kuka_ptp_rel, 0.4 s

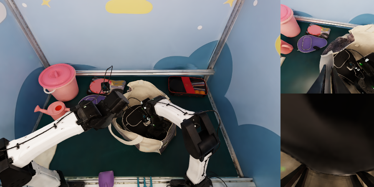R joints 31 105 75 -75 2 -14, 234 -172 79, -19 -18 -97, 71 -71 -1, 90. L joints -54 87 88 -57 -37 -49, 297 65 285, 76 -1 -65, 6 -99 10, 14. Camera -120 -51 879, 63 -2 -77, -2 -100 1

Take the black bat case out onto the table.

R: PTP_REL {A1 1.04, A2 -3.77, A3 -0.49, A4 -1.45, A5 -1.17, A6 2.68}
R: GRIP(60.4)
L: PTP_REL {A1 0.05, A2 -0.11, A3 -0.13, A4 0.16, A5 0.12, A6 0.24}
L: GRIP(10.3)
